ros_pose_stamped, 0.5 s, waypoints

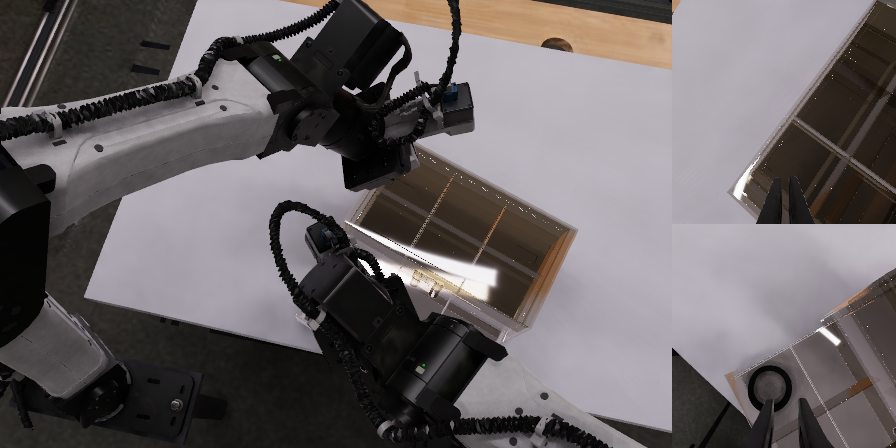R 147 -22 66, 39 33 -86, 64 -76 0, 18. L 313 -63 119, 19 -59 -79, -95 -30 -1, 6. Camera 14 -40 709, 33 7 -94, 20 -98 0
right_pose: {position: {x: 0.1471, y: -0.0223, z: 0.0661}, orientation: {x: -0.906, y: -0.330, z: -0.246, w: 0.092}}
right_gripper: {position: 0.0182}
left_pose: {position: {x: 0.3130, y: -0.0631, z: 0.1186}, orientation: {x: 0.761, y: -0.560, z: 0.266, w: 0.191}}
left_gripper: {position: 0.0057}

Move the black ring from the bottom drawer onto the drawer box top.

right_pose: {position: {x: 0.1466, y: -0.0242, z: 0.0185}, orientation: {x: -0.911, y: -0.319, z: -0.246, w: 0.085}}
right_gripper: {position: 0.0176}
left_pose: {position: {x: 0.3084, y: -0.0540, z: 0.1119}, orientation: {x: 0.771, y: -0.559, z: 0.245, w: 0.183}}
left_gripper: {position: 0.0062}
